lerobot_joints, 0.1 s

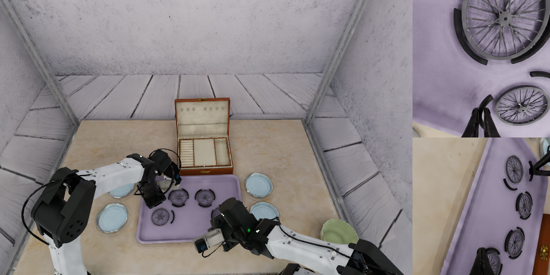R joints 47 65 24 -9 -9 -71, 180 -79 62, 32 56 -77, 76 33 56, 0. L joints -31 109 72 -51 0 26, 295 125 30, 2 -1 -100, -84 -55 -1, 7. Camera -120 -51 869, 66 -2 -75, -1 -100 1
{"right_j1.pos": 46.8, "right_j2.pos": 65.5, "right_j3.pos": 23.8, "right_j4.pos": -8.6, "right_j5.pos": -8.9, "right_j6.pos": -70.9, "right_grip.pos": 0, "left_j1.pos": -31.2, "left_j2.pos": 109.4, "left_j3.pos": 71.9, "left_j4.pos": -50.9, "left_j5.pos": 0.4, "left_j6.pos": 25.9, "left_grip.pos": 8}

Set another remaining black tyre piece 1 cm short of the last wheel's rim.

{"right_j1.pos": 46.8, "right_j2.pos": 65.5, "right_j3.pos": 23.8, "right_j4.pos": -8.6, "right_j5.pos": -8.9, "right_j6.pos": -70.9, "right_grip.pos": 0, "left_j1.pos": -31.1, "left_j2.pos": 110.7, "left_j3.pos": 70.8, "left_j4.pos": -50.2, "left_j5.pos": 0.7, "left_j6.pos": 25.6, "left_grip.pos": 3}
